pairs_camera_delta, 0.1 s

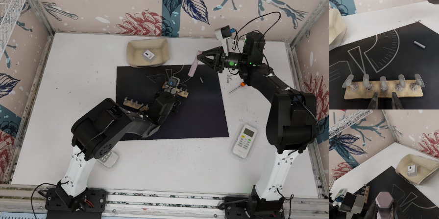R 131 -195 863, -96 -19 23, 29 -56 78, 19. L 38 -70 980, 36 -56 75, 91 39 -15, 17. Camera 891, 2 -42 -91

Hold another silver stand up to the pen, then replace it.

R: position x=+0 y=+0 z=+0 rotation rx=+0.0 ry=+0.0 rz=+0.0 grip=-13 | L: position x=+0 y=-2 z=+0 rotation rx=+0.1 ry=+0.1 rz=-0.9 grip=+1
